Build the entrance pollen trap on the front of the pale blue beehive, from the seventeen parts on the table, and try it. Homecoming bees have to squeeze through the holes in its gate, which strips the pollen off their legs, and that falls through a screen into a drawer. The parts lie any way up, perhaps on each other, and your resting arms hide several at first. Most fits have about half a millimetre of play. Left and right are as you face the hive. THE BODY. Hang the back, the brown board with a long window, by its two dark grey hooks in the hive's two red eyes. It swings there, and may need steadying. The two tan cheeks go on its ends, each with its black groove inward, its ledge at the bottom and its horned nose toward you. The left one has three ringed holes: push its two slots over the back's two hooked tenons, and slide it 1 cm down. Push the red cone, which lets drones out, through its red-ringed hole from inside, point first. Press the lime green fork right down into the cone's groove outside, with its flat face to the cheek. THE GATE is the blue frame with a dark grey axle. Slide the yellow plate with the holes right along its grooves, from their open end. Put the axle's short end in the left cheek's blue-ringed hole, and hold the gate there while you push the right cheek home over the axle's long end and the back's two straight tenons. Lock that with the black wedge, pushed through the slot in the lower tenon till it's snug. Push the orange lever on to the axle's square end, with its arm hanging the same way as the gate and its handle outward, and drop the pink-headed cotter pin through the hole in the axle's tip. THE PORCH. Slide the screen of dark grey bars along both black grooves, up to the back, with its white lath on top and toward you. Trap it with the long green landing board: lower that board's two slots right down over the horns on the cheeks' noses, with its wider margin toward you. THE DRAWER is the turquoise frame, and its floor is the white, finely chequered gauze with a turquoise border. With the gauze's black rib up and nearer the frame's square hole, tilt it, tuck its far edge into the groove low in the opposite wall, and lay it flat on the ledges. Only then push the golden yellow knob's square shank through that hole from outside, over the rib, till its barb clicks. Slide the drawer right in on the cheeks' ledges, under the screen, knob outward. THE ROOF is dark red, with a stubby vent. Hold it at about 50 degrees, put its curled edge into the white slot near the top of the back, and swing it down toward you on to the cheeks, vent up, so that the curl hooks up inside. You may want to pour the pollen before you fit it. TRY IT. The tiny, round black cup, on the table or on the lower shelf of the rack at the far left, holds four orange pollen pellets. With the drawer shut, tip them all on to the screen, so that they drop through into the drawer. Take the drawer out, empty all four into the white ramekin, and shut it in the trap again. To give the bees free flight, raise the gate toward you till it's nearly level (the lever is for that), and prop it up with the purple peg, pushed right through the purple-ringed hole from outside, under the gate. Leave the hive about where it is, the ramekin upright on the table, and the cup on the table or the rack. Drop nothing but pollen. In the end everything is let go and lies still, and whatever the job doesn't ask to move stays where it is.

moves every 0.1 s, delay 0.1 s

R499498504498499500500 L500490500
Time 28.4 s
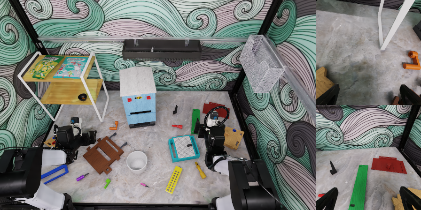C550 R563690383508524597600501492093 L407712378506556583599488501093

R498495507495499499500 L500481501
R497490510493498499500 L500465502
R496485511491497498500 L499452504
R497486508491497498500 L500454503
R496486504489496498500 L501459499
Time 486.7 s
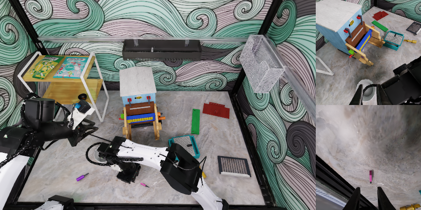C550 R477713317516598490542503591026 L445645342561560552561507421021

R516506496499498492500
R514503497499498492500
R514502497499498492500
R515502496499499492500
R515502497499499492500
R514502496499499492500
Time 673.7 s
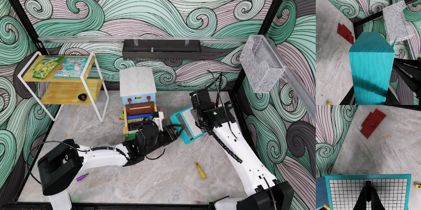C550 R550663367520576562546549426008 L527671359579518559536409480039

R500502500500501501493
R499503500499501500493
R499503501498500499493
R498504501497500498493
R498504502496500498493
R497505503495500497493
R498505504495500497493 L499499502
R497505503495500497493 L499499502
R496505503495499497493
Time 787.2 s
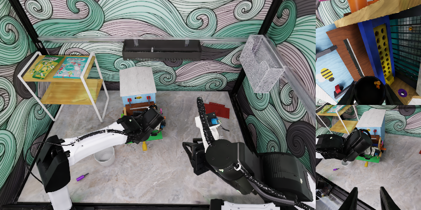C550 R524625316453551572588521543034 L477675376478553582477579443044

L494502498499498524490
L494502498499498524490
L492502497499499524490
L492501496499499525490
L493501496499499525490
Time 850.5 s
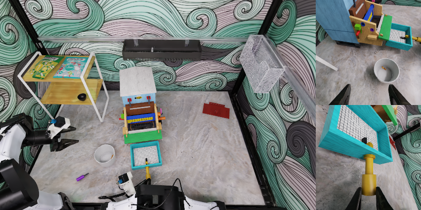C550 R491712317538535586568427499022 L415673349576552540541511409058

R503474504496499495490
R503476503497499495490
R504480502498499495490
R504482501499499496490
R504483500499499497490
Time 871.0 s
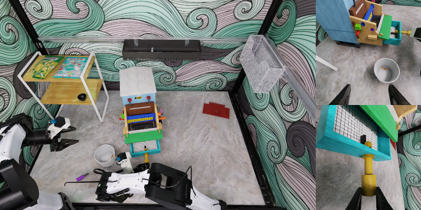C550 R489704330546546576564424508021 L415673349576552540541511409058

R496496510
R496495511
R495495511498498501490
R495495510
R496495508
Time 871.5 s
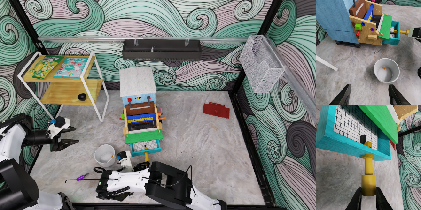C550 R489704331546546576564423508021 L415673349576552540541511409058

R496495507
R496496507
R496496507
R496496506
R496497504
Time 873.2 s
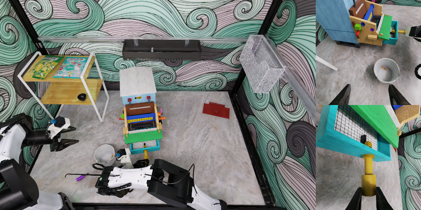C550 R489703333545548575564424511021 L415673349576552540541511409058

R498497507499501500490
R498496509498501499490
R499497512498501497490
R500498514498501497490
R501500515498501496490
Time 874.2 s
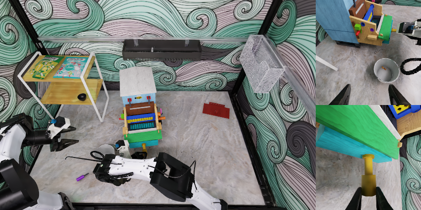C550 R486700342545553572565426514021 L415673349576552540541511409058

R500504515502500496490
R500504514503499496490
R500503513503499496490
R500503514503499497490
R500502514503500497490
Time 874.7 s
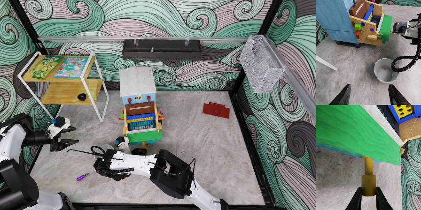C550 R485701345545554571565426515021 L415673349576552540541511409058

R500503515504500497490
R500503513504500496490
R500503511504499496490
R501503509504499496490
R501503507504500497490
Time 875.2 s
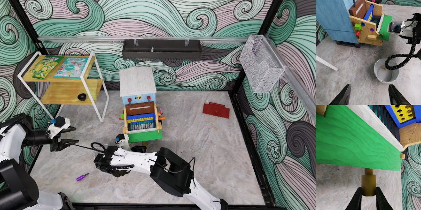C550 R485701348545554571565426515021 L415673349576552540541511409058

R501503506504500497490
R501503506504500497490
R501503506504500497490
R501502505503500497490
R500501505503500498490
R500501504
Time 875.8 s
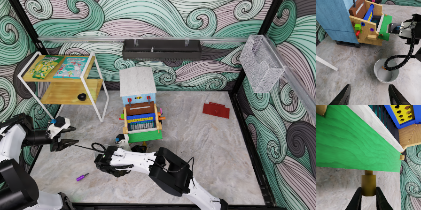C550 R485701349546552572564424514021 L415673349576552540541511409058

R499501504
R499501504
R499501504
R499501504
R499501504
R499501504
R499501504
R499501504
R499501504
R499501504501499500514
R499501504501499500513
R499501504501499500512
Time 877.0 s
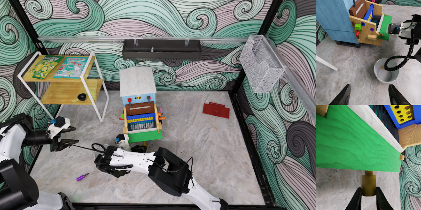C550 R485701350545549574563424512033 L415673349576552540541511409058

R502502498
R503502494497501499500
R503502493497501499500
R503502493497501499500
R503502494497501499500
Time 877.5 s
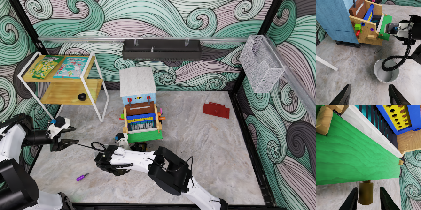C550 R485701351545548575563423511033 L415673349576552540541511409058

R503502495497501500500
R503503496497501501500
R502502497
R502501497
hold
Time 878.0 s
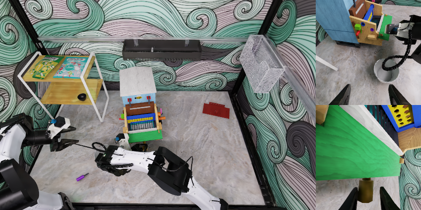C550 R486702350546550573562423513033 L415673349576552540541511409058

hold
R500497500
R499497501
R499496501
R499496501
R499496501
R498496501
R497495499
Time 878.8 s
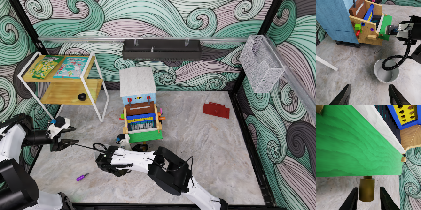C550 R486702350547550573563423513033 L415673349576552540541511409058

R496495497
R493492491
R489488486
R488487483
R492491484
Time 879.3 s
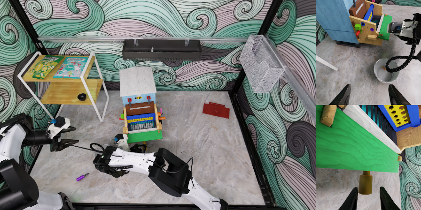C550 R482698347544551574566426513033 L415673349576552540541511409058

R499499489499501496500
R503505495499502495500
R503508498498502495500
R501509499498501495500
R501510499498501495500
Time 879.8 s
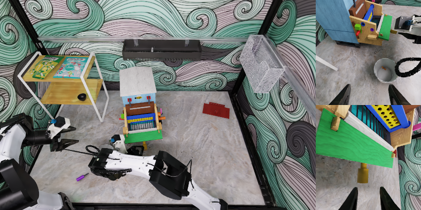C550 R482695345544551574566426512033 L415673349576552540541511409058

R501511499499501495500
R501510499499501496500
R500507500
R500502500
hold
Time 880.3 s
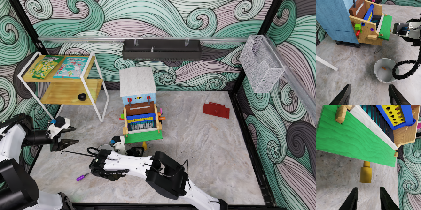C550 R482698345547550573563423512033 L415673349576552540541511409058

hold
hold
R504500496498501501507
R509501491497502501507
R518501487494504501500
R526500483491506502500
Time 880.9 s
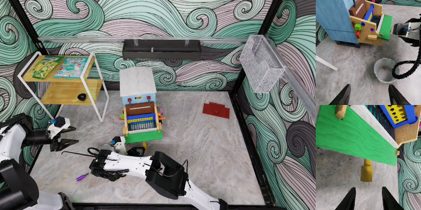C550 R485701342550552570561422514040 L415673349576552540541511409058

R533493489488508506500
R537488496485511509500
R539488502483512511500
R541492506481512511500
R540497502479510512500
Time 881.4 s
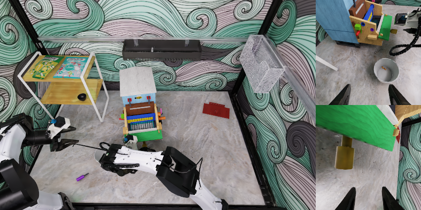C550 R499698342555565553568429517040 L415673349576552540541511409058

R537499498478508514500
R534499494478507517500
R532499493478506519500
R529500490480504521500
R526501488481502523500
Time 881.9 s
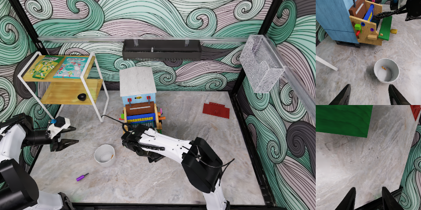C550 R516697341549584525582446521040 L415673349576552540541511409058

R521501486483500525500
R517500487484499527500
R512500487487498529500
R510500486489497530500
R506500486493495531500
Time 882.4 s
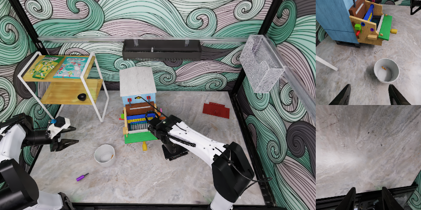C550 R528696335524597504594476522040 L415673349576552540541511409058

R502498487495494533500
R496498494500493533500
R491498501503493533500
R485502520508493529500
R481504537511494526500
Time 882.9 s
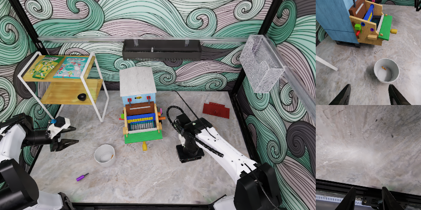C550 R534696331492600498597508521040 L415673349576552540541511409058

R479504545512494523500
R481505551514495520500
R484505553515495519500
R486504557517496518500
R487500546515495515500
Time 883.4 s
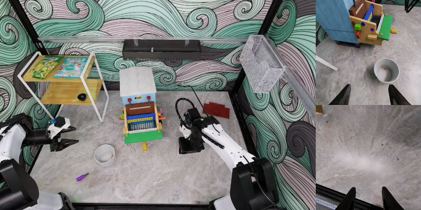C550 R531700346473596507595525521040 L415673349576552540541511409058

R490498547516495514500
R493496550518495514500
R497496558520497515500
R495494550518496513500
R497491551520495513500
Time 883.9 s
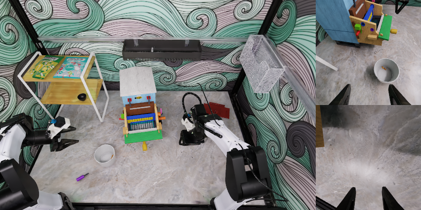C550 R533705361463591517592534522040 L415673349576552540541511409058

R500489553522495512500
R506490559524496513500
R503490549521496510500
R505488549523495510500
R508486550524494510500
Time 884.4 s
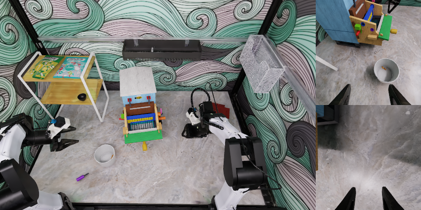C550 R537707372456585528589538524040 L415673349576552540541511409058

R513487556526495510500
R511487547523495508500
R512485545525494507500
R515483545527494506500
R521484550529494506500
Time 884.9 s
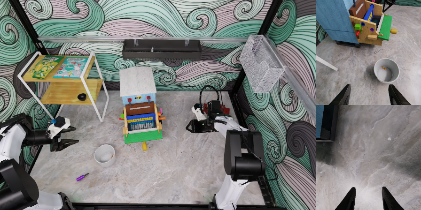C550 R544710385450577540586540530040 L415673349576552540541511409058

R518484542525495505500
R520482541526494504500
R522480540528494503500
R528482543531494503500
R523482535527494502500
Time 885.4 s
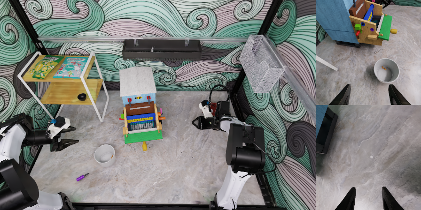C550 R555712395448567553585539535040 L415673349576552540541511409058

R525482532527494500500
R527479532529493499500
R534480534532494498500
R526481527527494498500
R528481523527494497500
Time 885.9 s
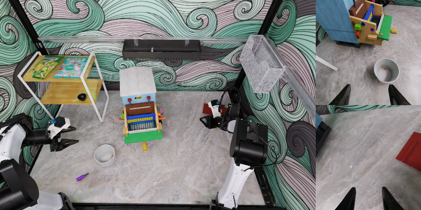C550 R568715403448557564586533539040 L415673349576552540541511409058

R530479523529494495500
R527480522528494495500
R530485520527495495500
R532486520527496494500
R522483518524495494500
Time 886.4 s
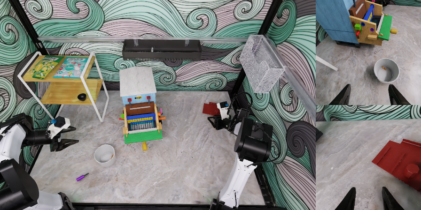C550 R580718407450546573586525544040 L415673349576552540541511409058

R522483516524495493500
R520483514523495493500
R518483513522495493500
R517485510520496494500
R515484508519496494500
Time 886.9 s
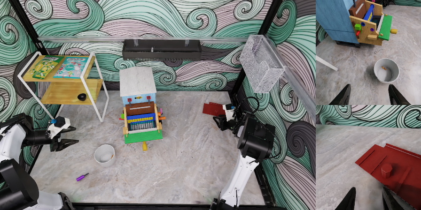C550 R588721410452539578587518545040 L415673349576552540541511409058

R513483508518496493500
R511483508517496493500
R510483507517495493500
R509484506516495494500
R509484505515496494500
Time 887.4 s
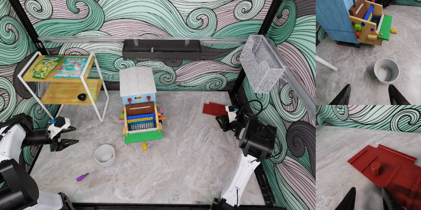C550 R592722411453534581588513546040 L415673349576552540541511409058

R509485504515496494500
R508485504515496494500
R506484504514496494500
R504484504513496494500
R502482504512496494500
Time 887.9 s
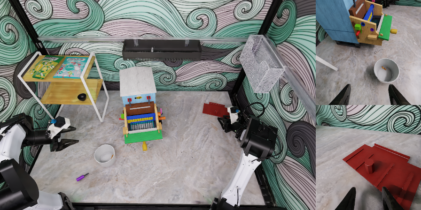C550 R594723411454532583588511546040 L415673349576552540541511409058

R502482504512496495500
R501483504511496495500
R501483504511496495500
R501485503510496495500
R502488503508497496500
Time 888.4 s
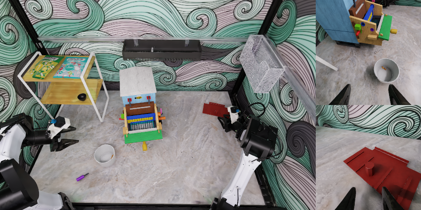C550 R594720411452528583587506548040 L415673349576552540541511409058

R502491502506498497500
R501495502503499498500
hold
hold
hold
